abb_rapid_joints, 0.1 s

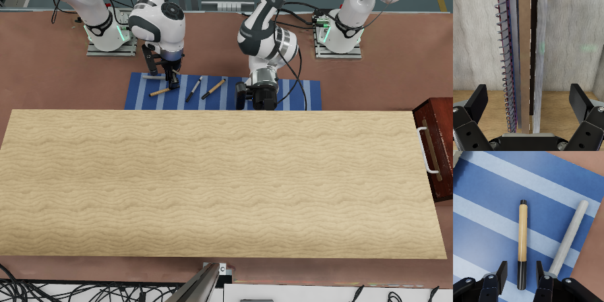R joints 40 7 14 -151 -27 148 147, 242 -223 52, 9 -23 -97, -93 -37 0, 40. L joints -57 20 10 -125 124 114 -64, 597 137 293, 100 0 1, 1 -1 -100, 88. Camera 880 27 1034, -32 -1 -95, -1 100 -1
T_ROB_R: MoveAbsJ [40.0,7.0,14.4,-151.1,-26.8,148.1,146.7], vmax, fine, tool0;
T_ROB_R: g_MoveTo 40.0;
T_ROB_L: MoveAbsJ [-56.7,19.8,10.1,-124.9,123.7,114.4,-64.3], vmax, fine, tool0;
T_ROB_L: g_MoveTo 88.2;

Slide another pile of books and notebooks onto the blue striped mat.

T_ROB_R: g_MoveTo 40.2;
T_ROB_L: MoveAbsJ [-54.6,24.3,10.9,-118.9,125.0,117.1,-63.8], vmax, fine, tool0;
T_ROB_L: g_MoveTo 87.6;
